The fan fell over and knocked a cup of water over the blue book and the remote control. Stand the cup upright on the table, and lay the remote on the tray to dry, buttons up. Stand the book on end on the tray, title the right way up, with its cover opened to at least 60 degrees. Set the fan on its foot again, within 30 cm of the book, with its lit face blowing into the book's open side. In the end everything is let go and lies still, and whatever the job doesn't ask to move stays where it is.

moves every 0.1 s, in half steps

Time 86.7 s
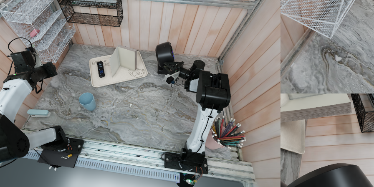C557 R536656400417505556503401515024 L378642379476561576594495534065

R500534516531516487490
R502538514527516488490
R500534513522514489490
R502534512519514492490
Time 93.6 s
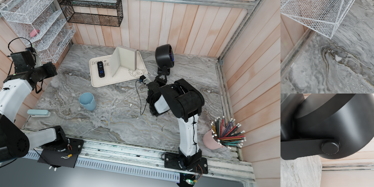C557 R533665385539510591517402504045 L378642379476561576594495534065

R494496502512500514500
R491492505512498514500
R491486505512498511500
R493486504509498508500
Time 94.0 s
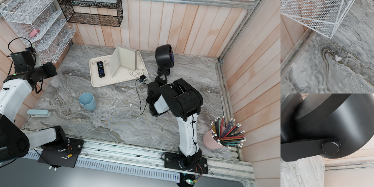C557 R533664386539509592522402500045 L377642379476561576594495534065

R494492502505498503500
R496498501
hold
hold
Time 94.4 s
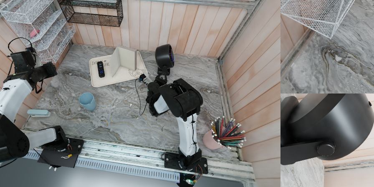C557 R533664386539507592524403498045 L377642379476561576594495534065

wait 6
R503504513
R508504525
R517504545
R525506555
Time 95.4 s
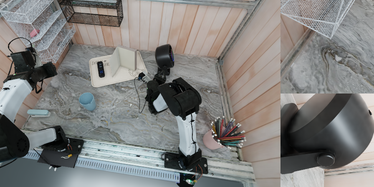C557 R531663390537506593524403497045 L377642379476561576594495534065

R527508545
R525510539
R518512534495498497500
R518510534
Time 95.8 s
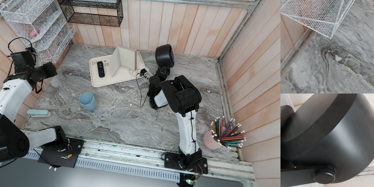C557 R534663397538506592524403497045 L377642379476561576594495534065

R520508530
R518508524
R515508521
R513508515
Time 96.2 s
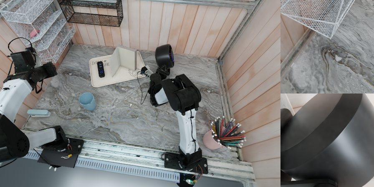C557 R535664401537507593524403497045 L377642379476561576594495534065

R516508516
R517506517
R517506520
R517506514
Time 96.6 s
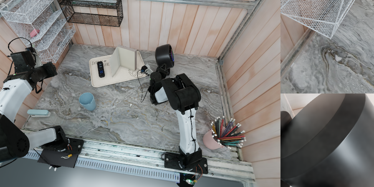C557 R535663403537507593523403498045 L377642379476561576594495534065

R515508508
R515508503
R515508503
R515506503
R515506503
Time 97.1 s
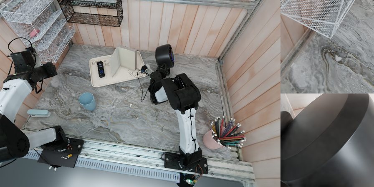C557 R535664403536507593523403498045 L377642379476561576594495534065

R514504501499502498460
R511504501500502500460
R508500501500502500474
R506504498498502501478
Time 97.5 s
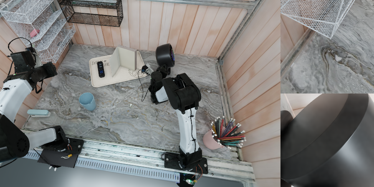C557 R536664404536507593523403498023 L377642379476561576594495534065

R506504498498502501478
R506504498498502501478
R506504498
R506504498
R504504499
R504504499
R504504499
R504504499
R504504499
R504504499
R504504499
R504504499
R504504499499502498514
R504504499499502498511
R504504499499502498510
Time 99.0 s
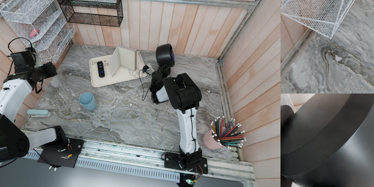C557 R538665404538509592523403499034 L377642379476561576594495534065

R493496498
R483494499
R483494499
R485494494
R491494492
R495494491
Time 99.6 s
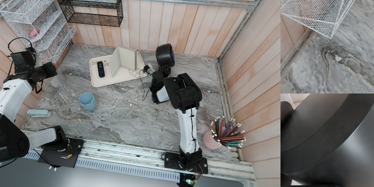C557 R539665404539509592523403500034 L377642379476561576594495534065

R498492491
R499490496
R500488500
R497488505
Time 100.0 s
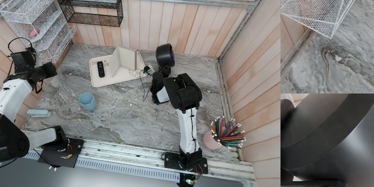C557 R539666403539509592523403499034 L377642379476561576594495534065

R494488508
R494486508
R494488508
R494488508
R494486508
R494488508503494500466
R494488508503496500466
R494496505499496498477
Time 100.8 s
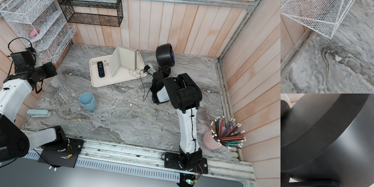C557 R539665403539507592524403498024 L377642379476561576594495534065

R494496505499496498477
R494496505499496498477
R494498505
R494498502
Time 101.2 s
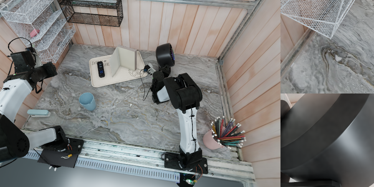C557 R539665404539508592523403498024 L377642379476561576594495534065

R493498501
R494498500
R494498500
R496498501
R496498501
hold
R498490501
R500480500
R500466500
